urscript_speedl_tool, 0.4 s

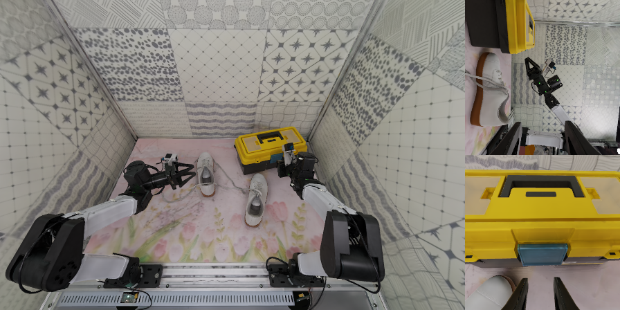R 239 637 477, -18 51 84, 98 -1 22, 30. L -164 558 371, 93 2 35, 1 -100 4, 47. Camera 800, 0 78 63, 100 -1 0

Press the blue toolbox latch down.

speedl(in_tool([-0.002, -0.001, -0.007, 0.01, -0.01, 0.00]), a=5) # right
rq_move(171) # right
speedl(in_tool([0.000, 0.000, 0.000, 0.00, 0.00, 0.00]), a=5) # left
rq_move(120) # left
